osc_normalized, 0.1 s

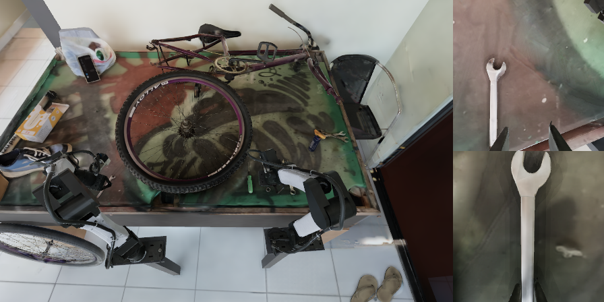R 270 -239 19, 33 0 -94, -1 -100 -1, 10. L 279 469 70, 23 -23 -94, -38 -92 13, 33. Camera -171 -30 978, 54 -3 -84, -7 -100 -1

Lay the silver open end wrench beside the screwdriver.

[0.001, -0.002, -0.002, 0.000, 0.000, 0.000, 1.00, 0.006, 0.032, -0.029, 0.021, -0.005, -0.007, 0.27]
